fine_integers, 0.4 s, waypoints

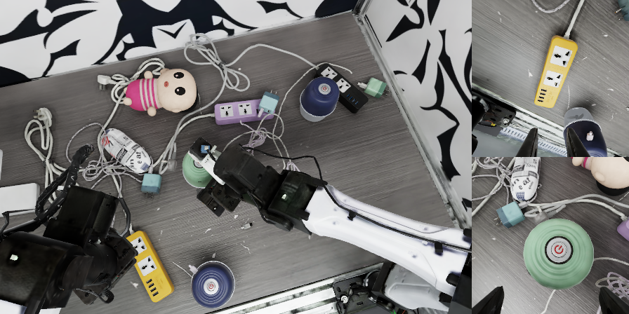R 322 -9 124, 49 43 -76, 64 -77 -3, 89. L 189 198 174, -3 -1 -100, 56 -83 -1, 28. Camera 147 -4 772, 30 -9 -95, -26 -96 1
32158,-906,12353,-25699,-9084,-9408,8856,18911,19843,17393,30016,9163,-555,2751

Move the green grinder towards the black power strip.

33962,-619,14734,-25411,-9234,-10178,8960,18904,19829,17393,30007,9172,-538,2784
